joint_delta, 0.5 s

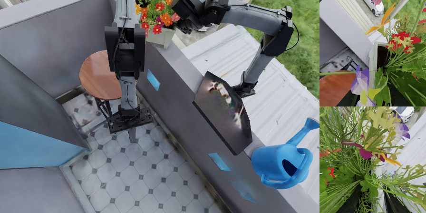R joints 58 107 103 -55 39 83, 327 19 249, 74 1 -67, -38 -81 -44, 43. L joints -13 101 105 -65 21 -1, 398 157 265, 37 -44 -82, -37 -88 31, 43. Camera -199 342 769, 28 -23 -93, -30 -94 15

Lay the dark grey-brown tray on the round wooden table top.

R499500496496499491501 L420332516419334597501
